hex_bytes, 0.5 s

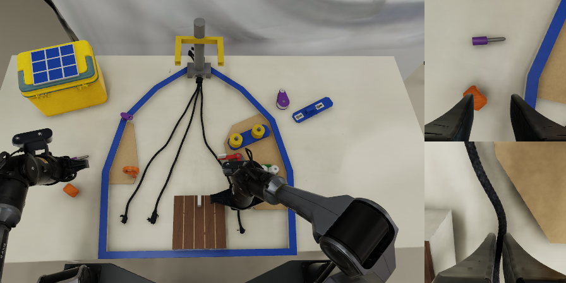R 115 826 190, 3 100 -5, 100 -3 3, 5. L -343 706 246, -8 93 35, 97 0 23, 30. Camera 857, 4 90 42, 100 -5 0

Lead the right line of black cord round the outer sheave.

7C67C038198286E5A5FFF800800800800800800B1F
